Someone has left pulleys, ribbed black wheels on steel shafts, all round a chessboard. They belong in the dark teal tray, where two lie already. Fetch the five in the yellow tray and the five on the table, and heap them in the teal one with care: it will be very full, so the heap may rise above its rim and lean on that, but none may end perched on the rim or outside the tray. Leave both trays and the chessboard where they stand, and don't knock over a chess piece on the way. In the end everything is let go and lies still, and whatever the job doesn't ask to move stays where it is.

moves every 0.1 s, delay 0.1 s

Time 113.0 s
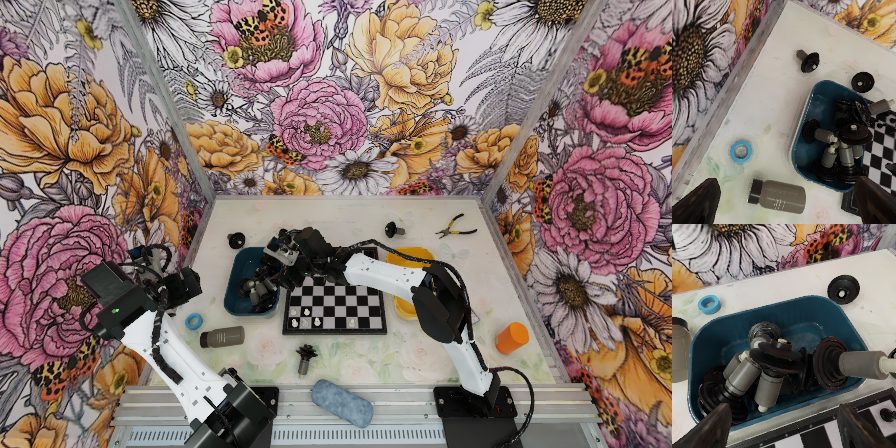C549 R461685365421557522527501596076 L408659336489573568590479537092

R547486523512506490506
R548491526513506488500
R549495527514506485500
R550498528515505483500
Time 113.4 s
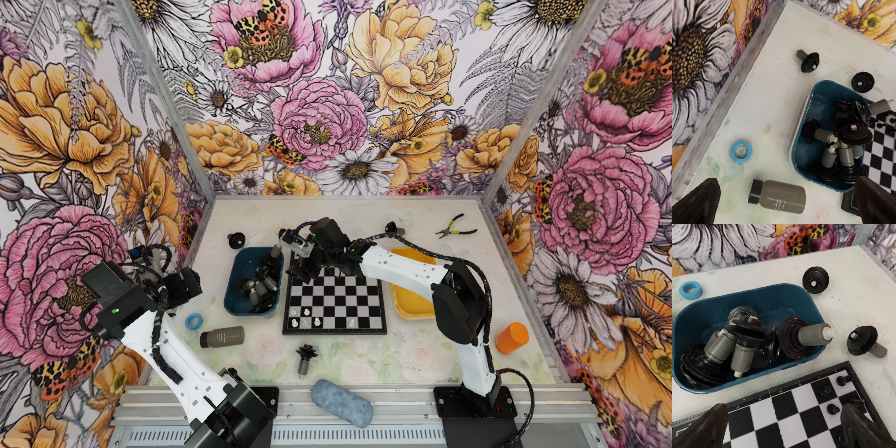C549 R473682371427562528530493595081 L408659336489573568590479537092

R545498526514504484500
R546500526514503483500
R548500527513503482500
R545499525513503482500
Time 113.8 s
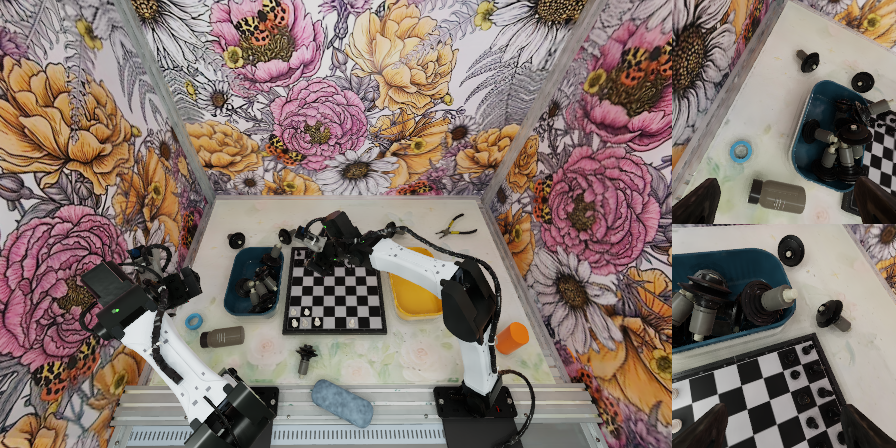C549 R485684378437570535530480593081 L408659336489573568590479537092

R546497526512503481500
R546494527512502481500
R543491527512501482500
R544490530512501482500
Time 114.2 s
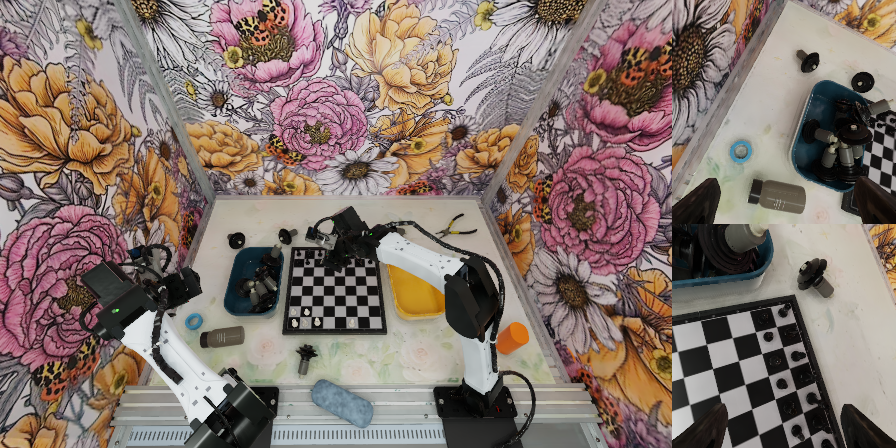C549 R498687385452578540526469592081 L408659336489573568590479537092

R545493530511501481500
R543496528509500481500
R545500528507500479500
R547506528505500478500
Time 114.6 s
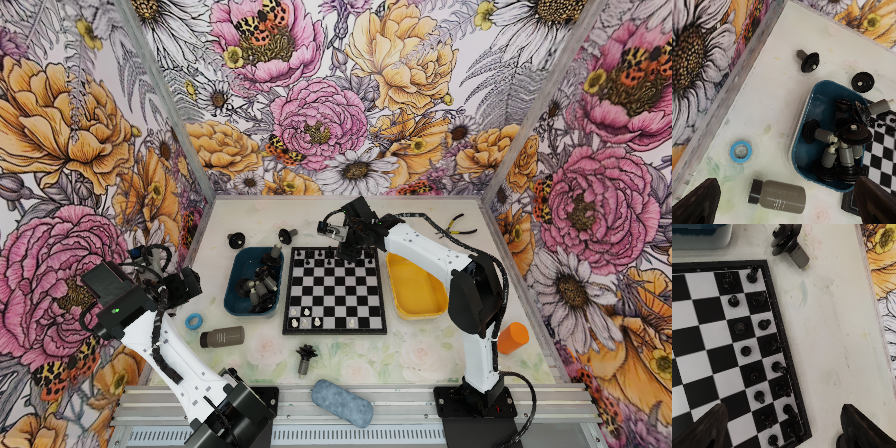C549 R508685391462581545521461589081 L408659336489573568590479537092

R545511526503499477500
R548515525501499476500
R549514525501498476500
R547512523500498477500
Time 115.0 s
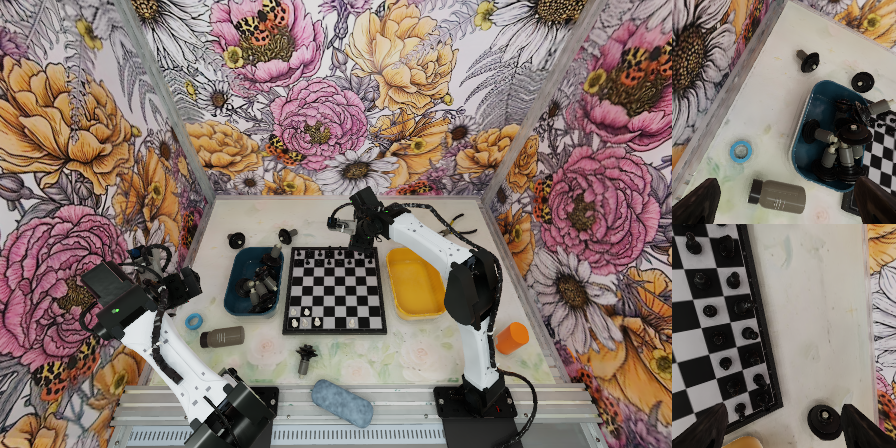C549 R519687399475586545514457589081 L408659336489573568590479537092

R549511523499498477500
R549510524498498478500
R550511523497498478500
R552513522496499479500
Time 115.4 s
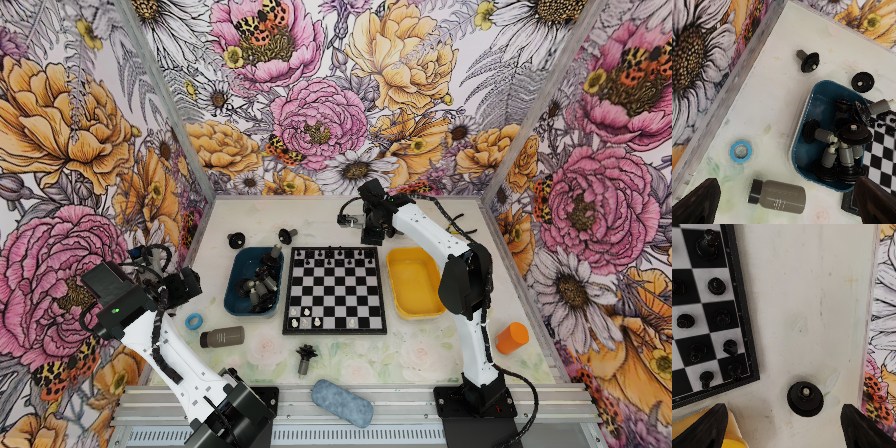C549 R531688407488589544505456590081 L408659336489573568590479537092

R553514521495500481500
R551513519495501483500
R541511513496501486500
R535510510497502488500
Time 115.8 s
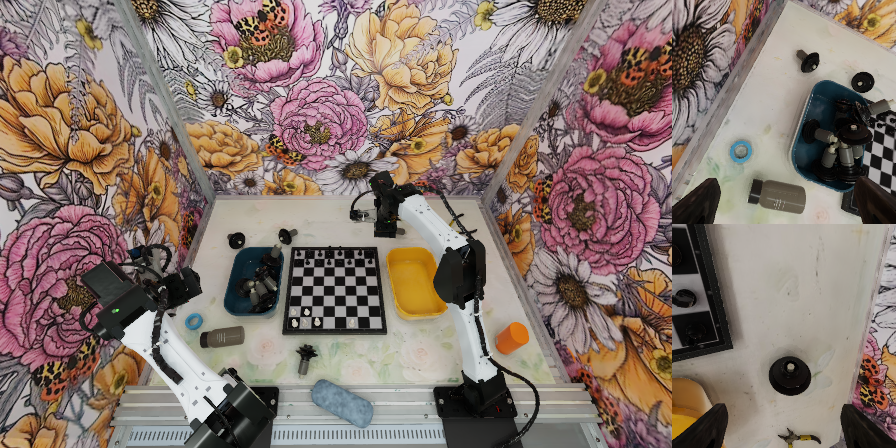C549 R543691415499591541501459591081 L408659336489573568590479537092

R530510508498502490500
R527509509499502491500
R528509510499502492500
R526508509499502492500
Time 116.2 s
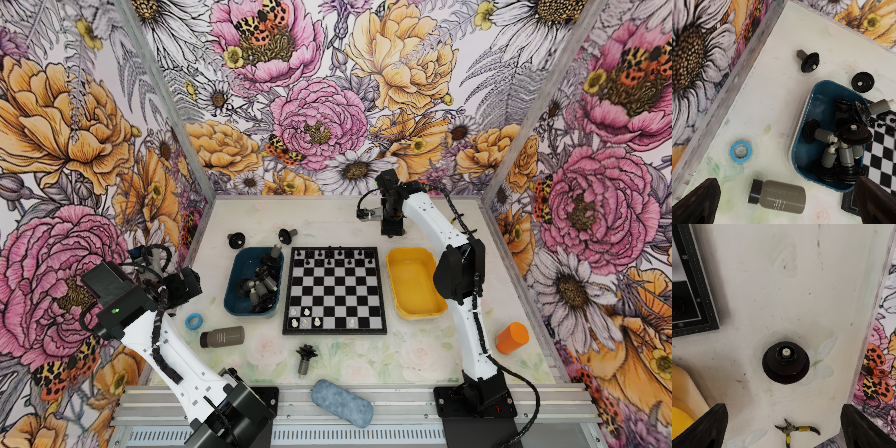C549 R550693418504592539502461592081 L408659336489573568590479537092

R523507508499502493500
R520507506499502493500
R519507506499502493500
R519508506499502493500
